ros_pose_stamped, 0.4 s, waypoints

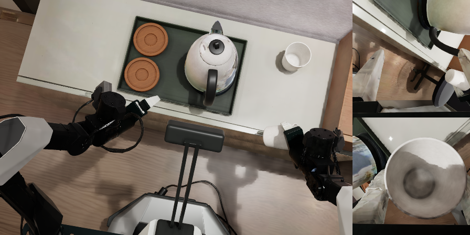R 316 -265 402, 53 24 -82, -67 -47 -57, 74. L 322 130 449, 54 -44 -71, 44 -57 69, 90. Camera 129 13 1596, 16 3 -99, 17 -99 0
right_pose: {position: {x: 0.3158, y: -0.2648, z: 0.4017}, orientation: {x: -0.839, y: 0.453, z: -0.184, w: 0.241}}
right_gripper: {position: 0.0739}
left_pose: {position: {x: 0.3218, y: 0.1300, z: 0.4486}, orientation: {x: 0.865, y: 0.329, z: 0.189, w: 0.329}}
left_gripper: {position: 0.0895}

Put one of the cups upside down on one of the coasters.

right_pose: {position: {x: 0.2924, y: -0.1134, z: 0.3973}, orientation: {x: -0.740, y: 0.544, z: -0.051, w: 0.391}}
right_gripper: {position: 0.0335}
left_pose: {position: {x: 0.2825, y: 0.0648, z: 0.4336}, orientation: {x: 0.776, y: 0.477, z: 0.037, w: 0.412}}
left_gripper: {position: 0.0905}
